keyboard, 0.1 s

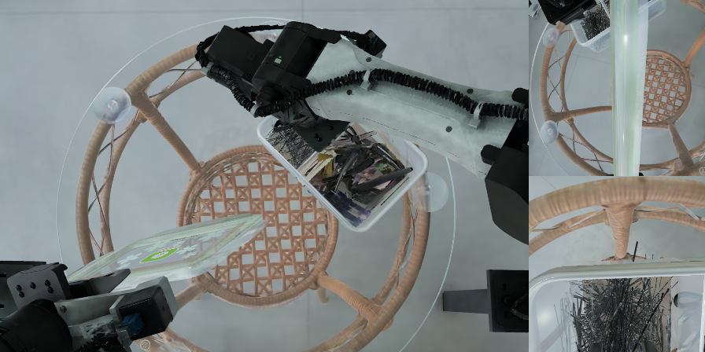R 65 801 248, 21 96 19, 68 0 -74, 23. L -141 604 18, 46 76 46, 32 33 -88, 11. Camera 854, -1 98 20, 100 1 0

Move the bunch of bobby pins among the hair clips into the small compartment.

R> d4 r5 s2 k1 l1 x1 L> x11
